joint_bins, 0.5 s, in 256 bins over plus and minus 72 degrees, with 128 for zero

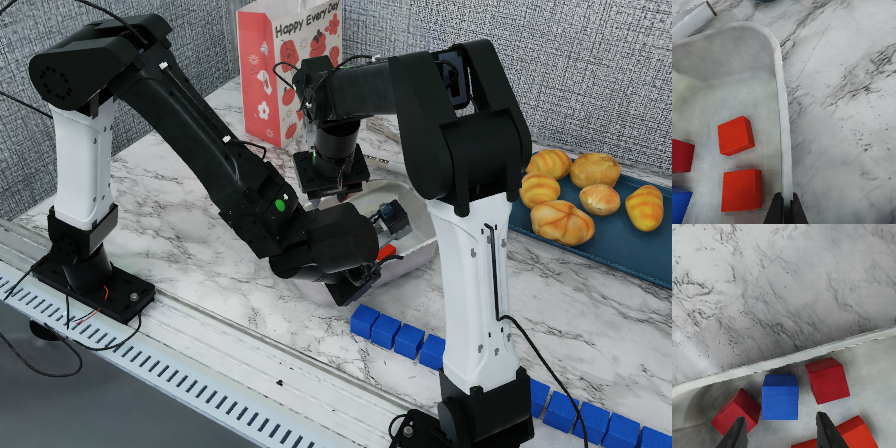R joints 54 111 84 -42 3 7, 273 52 96, 26 26 -93, 72 -70 0, 39. L joints -78 108 56 -6 -42 -27, 196 -69 62, 74 -24 -62, -50 -82 -27, 5. Camera -366 -326 658, 67 38 -64, 49 -87 0

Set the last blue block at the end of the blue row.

128 133 120 140 128 128 103 128 128 128 128 128 128 7
